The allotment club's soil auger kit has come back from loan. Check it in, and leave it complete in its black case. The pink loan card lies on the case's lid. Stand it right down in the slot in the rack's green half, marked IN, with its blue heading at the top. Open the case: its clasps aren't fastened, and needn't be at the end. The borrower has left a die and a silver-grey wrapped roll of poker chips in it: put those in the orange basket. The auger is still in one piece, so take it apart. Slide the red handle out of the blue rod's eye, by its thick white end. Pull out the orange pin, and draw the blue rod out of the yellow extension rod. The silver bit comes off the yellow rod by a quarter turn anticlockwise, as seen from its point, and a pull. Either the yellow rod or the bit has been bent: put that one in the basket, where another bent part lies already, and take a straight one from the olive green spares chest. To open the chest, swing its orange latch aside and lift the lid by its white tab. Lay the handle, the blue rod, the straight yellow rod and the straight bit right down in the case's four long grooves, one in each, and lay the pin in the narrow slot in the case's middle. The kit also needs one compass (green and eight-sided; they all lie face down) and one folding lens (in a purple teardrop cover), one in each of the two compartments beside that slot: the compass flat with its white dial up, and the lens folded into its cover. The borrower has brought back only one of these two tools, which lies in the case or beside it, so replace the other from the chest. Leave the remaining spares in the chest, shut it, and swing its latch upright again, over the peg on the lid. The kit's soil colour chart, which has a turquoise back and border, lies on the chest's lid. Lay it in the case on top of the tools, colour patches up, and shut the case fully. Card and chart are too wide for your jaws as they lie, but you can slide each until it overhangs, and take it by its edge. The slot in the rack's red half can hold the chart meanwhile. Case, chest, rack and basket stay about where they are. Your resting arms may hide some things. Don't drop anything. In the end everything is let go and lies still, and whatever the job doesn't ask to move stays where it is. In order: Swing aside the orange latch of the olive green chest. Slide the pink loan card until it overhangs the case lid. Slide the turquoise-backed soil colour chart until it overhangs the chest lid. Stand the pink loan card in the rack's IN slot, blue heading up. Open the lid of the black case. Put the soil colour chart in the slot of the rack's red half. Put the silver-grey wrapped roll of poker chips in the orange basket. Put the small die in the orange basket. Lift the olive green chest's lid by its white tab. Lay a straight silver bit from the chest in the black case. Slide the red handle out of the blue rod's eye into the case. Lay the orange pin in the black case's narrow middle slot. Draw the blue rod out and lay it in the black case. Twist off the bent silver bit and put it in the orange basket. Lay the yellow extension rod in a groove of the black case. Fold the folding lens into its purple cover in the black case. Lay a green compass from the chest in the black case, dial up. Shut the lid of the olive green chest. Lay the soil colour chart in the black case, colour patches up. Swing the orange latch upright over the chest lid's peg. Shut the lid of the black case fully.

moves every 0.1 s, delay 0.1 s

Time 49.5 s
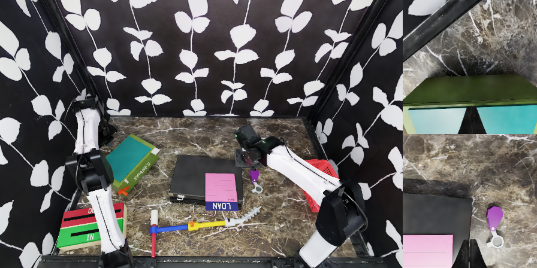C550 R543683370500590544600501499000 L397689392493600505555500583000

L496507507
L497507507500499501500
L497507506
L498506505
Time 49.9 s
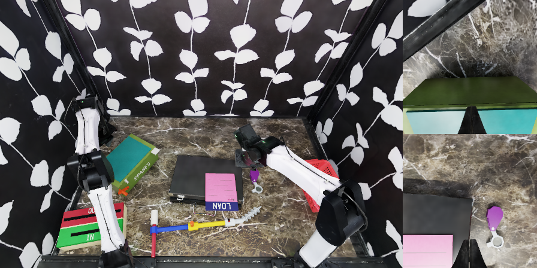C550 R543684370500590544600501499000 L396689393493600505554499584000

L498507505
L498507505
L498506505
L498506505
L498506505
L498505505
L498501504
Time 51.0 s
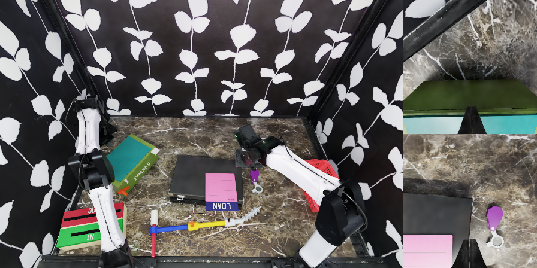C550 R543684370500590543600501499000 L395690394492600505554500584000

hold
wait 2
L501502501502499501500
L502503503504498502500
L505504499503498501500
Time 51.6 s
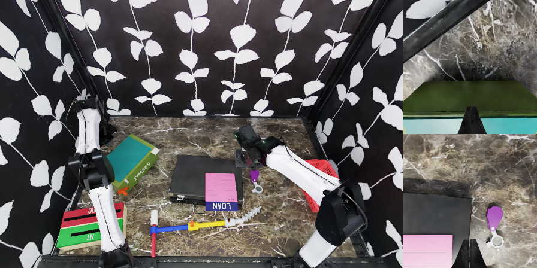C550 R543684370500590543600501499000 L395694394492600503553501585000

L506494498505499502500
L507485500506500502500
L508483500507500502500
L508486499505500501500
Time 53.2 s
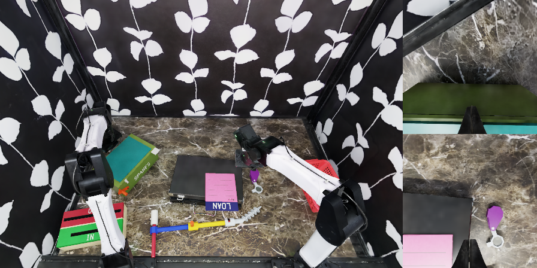C550 R543684370500590543600501499000 L398695392482598511549499587000

L535499477494503491500
L536500476493504491500
L534502475492504490500
L525502479493504492500
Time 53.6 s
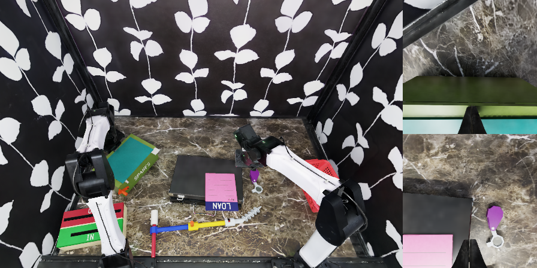C550 R543684370500590543600501499000 L402694390484598511550499587000

L517501482494502493500
L515501483494502494500
L515501483494502494500
L514501483494502494500
L515501483494502494500
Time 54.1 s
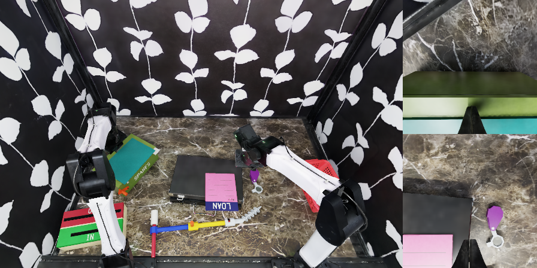C550 R543684370500590543600501499000 L404694390485598510551499586000

L513501485495502495500
L509501489496501497500
L506501493498501498500
L504501495
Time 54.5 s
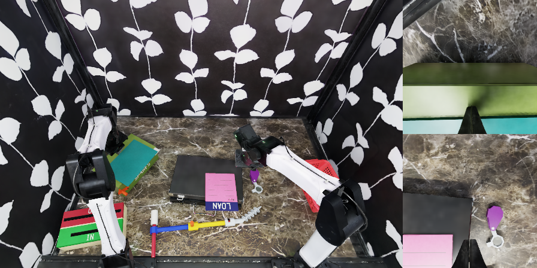C550 R543684370500590543600501499000 L407694386490599506552500586000

L502501497
hold
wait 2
L496493501
L493485504
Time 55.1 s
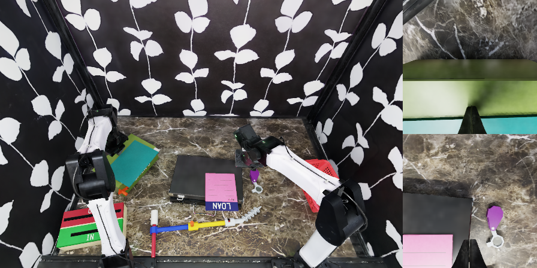C550 R543684370500590543600501499000 L408694386491599506552500585000

L492470500498500500500
L490458501497501500500
L493463497501506504514
L498474491504512507506
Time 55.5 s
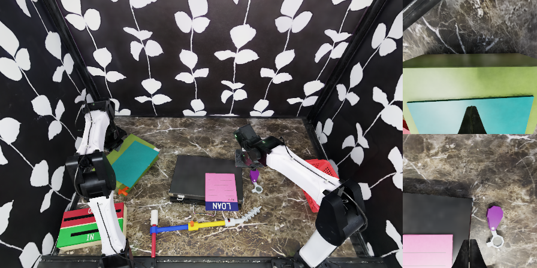C550 R543684370500590543600501499000 L408685386493600505553500585001

L502489480505518509505
L502487482511522512500
L504484488517525514506
L504484493519525515505
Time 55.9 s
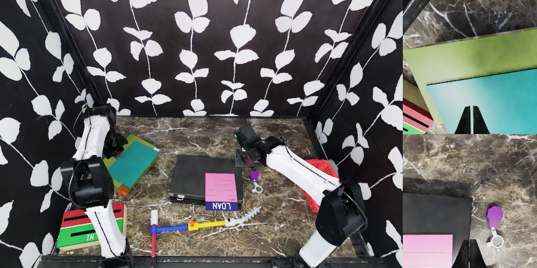C550 R543684370500590543600501499000 L412685373492600500566505575006

L503486496519525515500
L502488498519525515500
L503489498518525515500
L505488498518524515500
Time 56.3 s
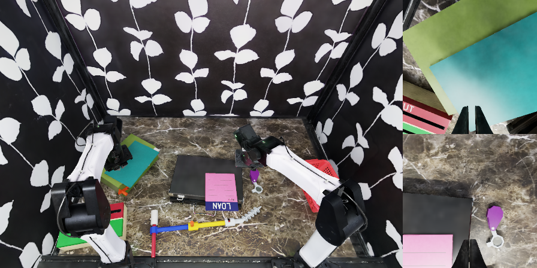C550 R543684370500590543600501499000 L418685361486598511583506555009

L507487500518524515500
L507487501519524516500
L509486502519523516500
L510486502519523515500
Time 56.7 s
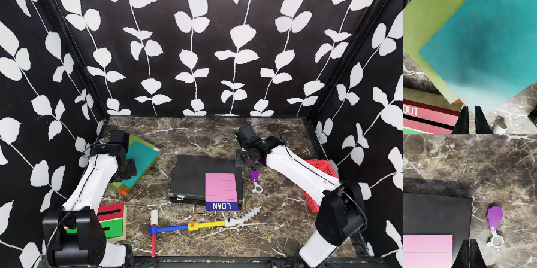C550 R543684370500590543600501499000 L424687352482596523594510532009

L512485504519522515505
L513485504519522515505
L516485505519521514507
L517485505520520514500
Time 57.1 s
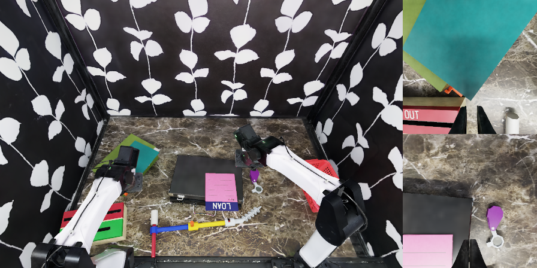C550 R543684370500590543600501499000 L431688345480591536598518507014

L517484505520519514505
L518483505520519514500
L516481507521518515500
L516480507522517515500
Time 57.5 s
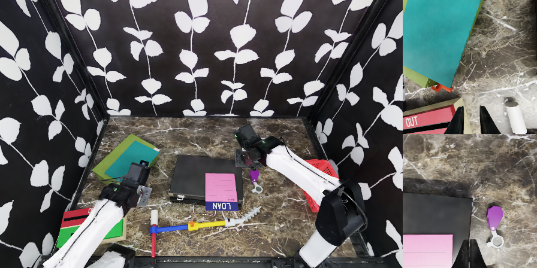C550 R543684370500590543600501499000 L438689339481585549594530484020

L517480505522516514500
L519479504522515512500
L522479503522514510500
L524480503522512509500
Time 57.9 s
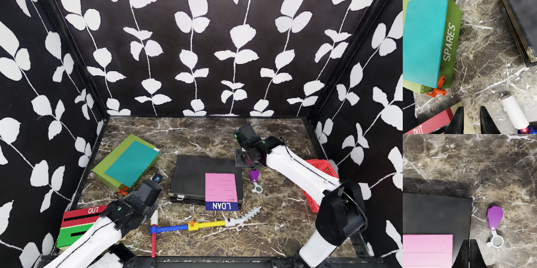C550 R543684370500590543600501499000 L445690334484576563582545465020

L527480502523512507505
L529480502523511506505
L533480501524511503500
L536479500523510502500
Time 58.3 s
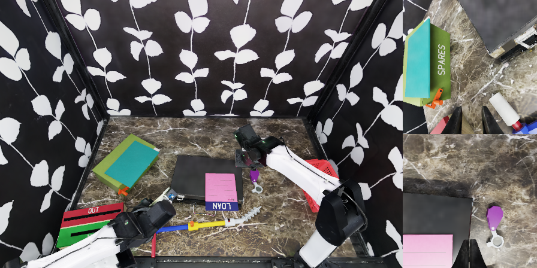C550 R543684370500590543600501499000 L454691329492567574565560453024

L539480499523511500500
L542481498522511499500
L544483497522511499509
L547482495522512499509
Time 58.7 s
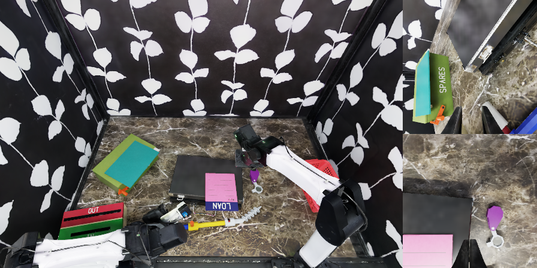C550 R543684370500590543600501499000 L467691323505555584544574449028

L535481500518506495505
L536480500517507495500
L541479498517509495500
L537481498515508496500
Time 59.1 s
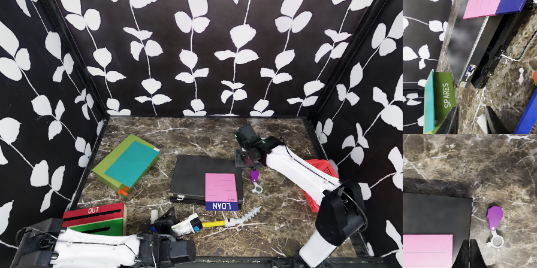C550 R543684370500590543600501499000 L476692321512547588533581452033

L541482497516510496500
L545479497516510495500
L543479498515509495500
L548475498516509494500
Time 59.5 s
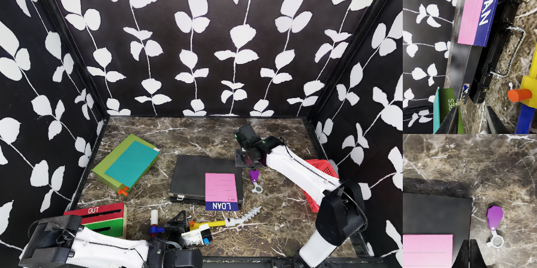C550 R543684370500590543600501499000 L485693318523539589519588457033

L550472499518510493500
L546472500516508492500
L548474500516509493500
L551475501515509492500
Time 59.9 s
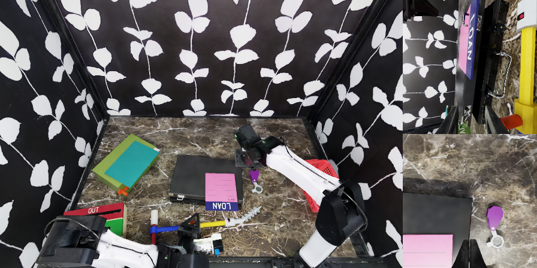C550 R543684370500590543600501499000 L498694316535529589505594467033

L543477502513507492500
L540480504511506492500
L536479505509506490500
L535483506508505491500
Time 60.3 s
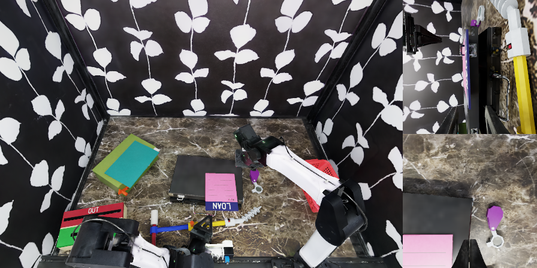C550 R543684370500590543600501499000 L507696315542523588495597477033

L531482508507503491500
L526476507505501488500
L524475507504501487500
L522477507503500487500
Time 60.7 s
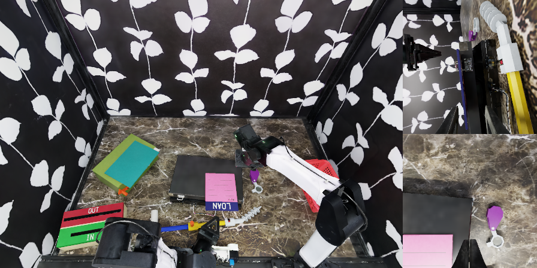C550 R543684370500590543600501499000 L513698315546520586488598483033

L521480507503500488500
L520481507503499488500
L519481508503499488500
L517481508502499488500
